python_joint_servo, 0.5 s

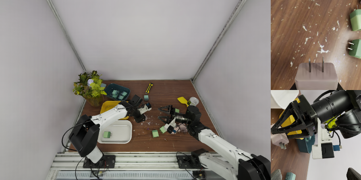R joints 15 63 24 24 -56 -92, 247 -93 192, 31 94 -16, 23 9 97, 86. L joints -40 96 67 -37 20 19, 264 15 91, 7 -50 -86, -89 -42 17, 40. Camera -49 58 799, 64 2 -77, 0 -100 -2
right.servo_j([0.259, 1.097, 0.417, 0.419, -0.973, -1.603])
right.gripper.move(0.086)
left.servo_j([-0.694, 1.680, 1.170, -0.645, 0.347, 0.326])
left.gripper.move(0.040)

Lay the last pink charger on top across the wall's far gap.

right.servo_j([0.364, 1.404, 0.461, 1.034, -1.039, -1.535])
right.gripper.move(0.087)
left.servo_j([-0.564, 1.458, 0.791, 0.055, 0.718, 0.203])
left.gripper.move(0.019)
